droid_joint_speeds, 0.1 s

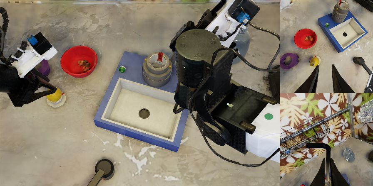R joints 44 81 59 13 61 31, 376 -133 312, 96 -28 -8, -29 -87 -39, 11. L joints 0 84 63 -46 33 44, 325 214 144, 31 -55 -78, -80 -59 11, 31. Camera 4 0 696, 48 0 -88, 0 -100 0

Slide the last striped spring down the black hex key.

[0.00, 0.01, -0.01, 0.02, -0.01, 0.00, 1.00, 0.31, -0.07, -0.02, -0.29, -0.30, 0.08, 0.66]
